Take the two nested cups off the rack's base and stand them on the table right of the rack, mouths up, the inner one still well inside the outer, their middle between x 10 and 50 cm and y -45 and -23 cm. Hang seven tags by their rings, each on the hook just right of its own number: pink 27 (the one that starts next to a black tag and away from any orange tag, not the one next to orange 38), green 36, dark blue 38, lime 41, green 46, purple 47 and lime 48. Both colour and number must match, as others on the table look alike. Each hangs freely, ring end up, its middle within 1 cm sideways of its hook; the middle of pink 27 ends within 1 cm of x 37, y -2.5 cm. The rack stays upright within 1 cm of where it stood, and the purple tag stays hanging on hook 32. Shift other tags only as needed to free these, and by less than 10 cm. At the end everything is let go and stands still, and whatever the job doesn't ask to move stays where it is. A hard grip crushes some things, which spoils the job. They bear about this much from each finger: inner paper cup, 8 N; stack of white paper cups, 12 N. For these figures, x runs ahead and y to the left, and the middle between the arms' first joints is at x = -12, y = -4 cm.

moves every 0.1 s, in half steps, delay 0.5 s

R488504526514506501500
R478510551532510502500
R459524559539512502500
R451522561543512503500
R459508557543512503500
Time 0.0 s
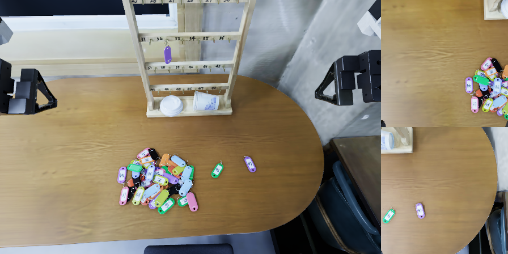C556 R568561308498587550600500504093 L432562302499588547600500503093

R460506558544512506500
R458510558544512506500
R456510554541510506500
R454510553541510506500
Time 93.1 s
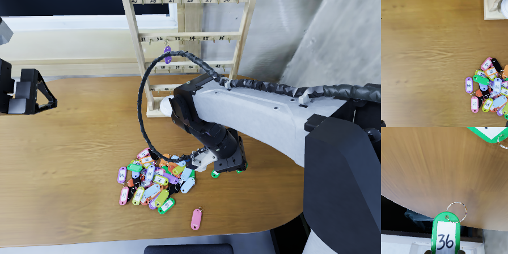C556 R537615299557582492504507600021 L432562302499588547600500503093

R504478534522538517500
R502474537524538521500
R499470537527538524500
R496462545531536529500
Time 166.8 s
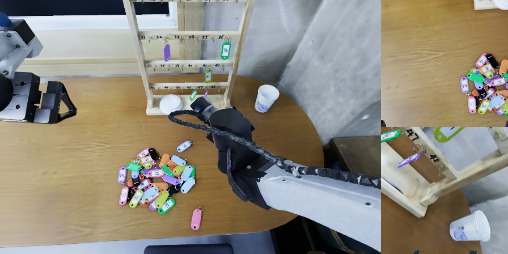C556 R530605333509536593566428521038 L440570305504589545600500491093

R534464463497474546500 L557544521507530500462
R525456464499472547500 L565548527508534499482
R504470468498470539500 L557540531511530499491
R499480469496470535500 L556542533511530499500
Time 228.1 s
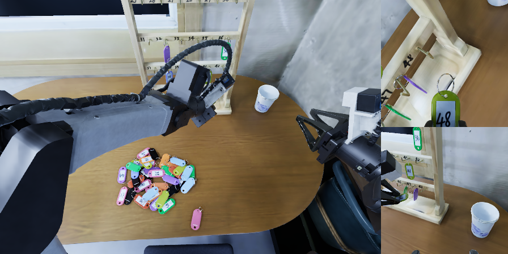C556 R565584316457519588590501544039 L515610346541564565559536428021

L498504499
L498504499
L498504499
L498504499
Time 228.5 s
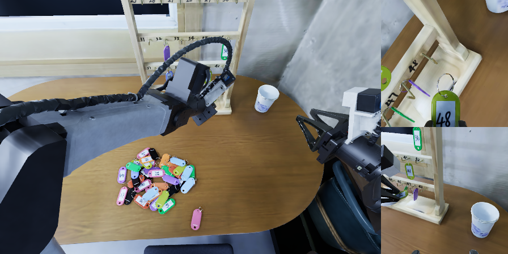C556 R565584316457519588590501544039 L516609346542562566559536428021

L498504499
L498504499
hold
L503500502499488492500
L508494503498474483500
L512494504498464476500
L514492505499460472500
L519492502500460470500
L518494503500458470500
L515494507500456470500
L514496505500456470500
L512502504499456472500
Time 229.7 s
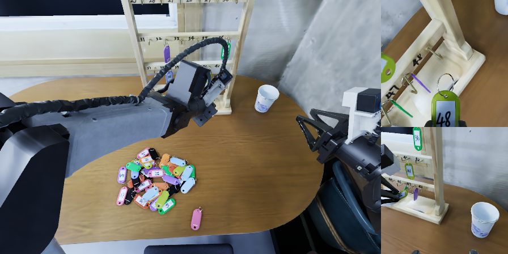C556 R565584316457519588590501544039 L516609346539561569570530435021

L510510503498456470500
L510516503496456472500
L510522503496456472500
L512526504495456474500
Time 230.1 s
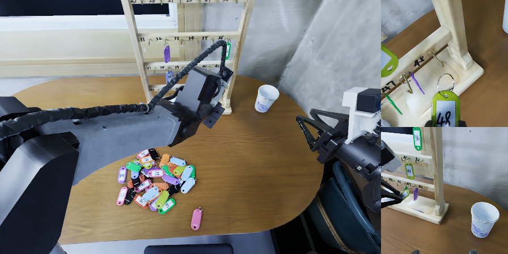C556 R565584316457519588590501544039 L518608345534557575582521446021

L512522504495456474500
L515514507498456473500
L515508507500456474500
L519512512499468482500
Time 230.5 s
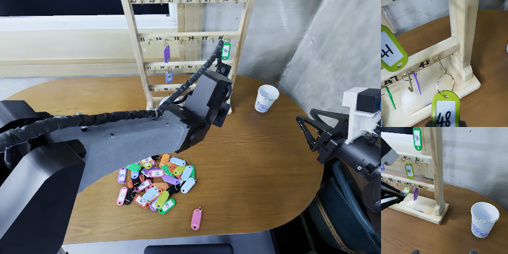C556 R565584316457519588590501544039 L520606345527553580592509462021

L518518516497478490500
L512520517497486498500
L507520518497490500500
L502520517499492502500
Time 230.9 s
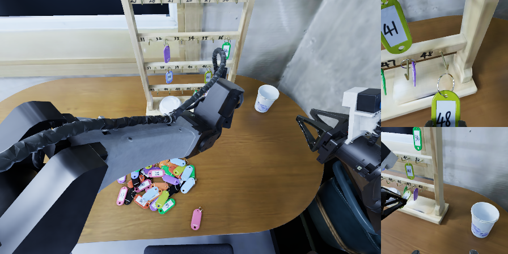C556 R565584316457519588590501544039 L522607344518552584598494482021

L501520521498492503500
L503522522498492503500
L500520526498492503500
L497522520498492503500
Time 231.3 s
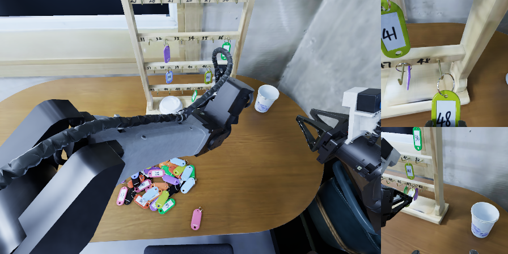C556 R565584316457519588590501544039 L525607346516551585599488488021

L495522516498492503500
L496522512498494503500
L497522510499494504500
L497522510499494504500
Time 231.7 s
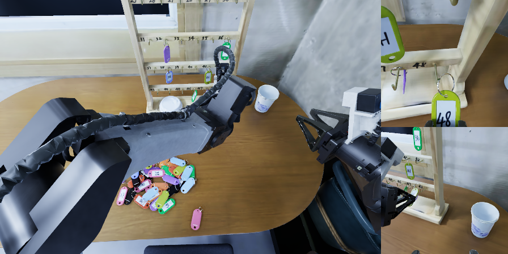C556 R565584316457519588590501544039 L526607348516551585599488489021

L497522510499494504500
L498518509498494503500
L498506506
L498498503
L497496500
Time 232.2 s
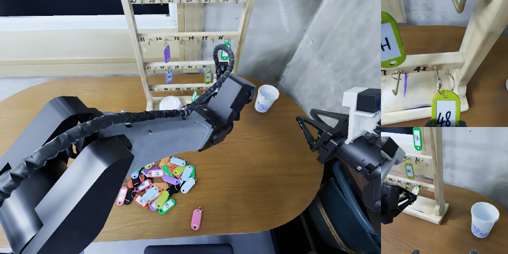C556 R565584316457519588590501544039 L525607349515551585599488490021

hold
hold
hold
hold
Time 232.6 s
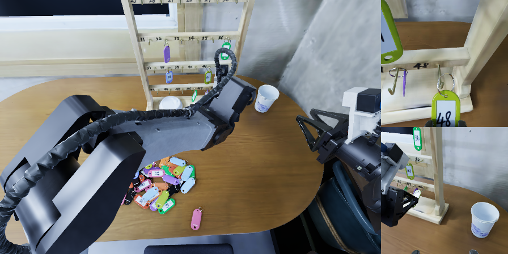C556 R565584316457519588590501544039 L525610350513552584599489492021

hold
hold
L499504502
L499508502504498498500
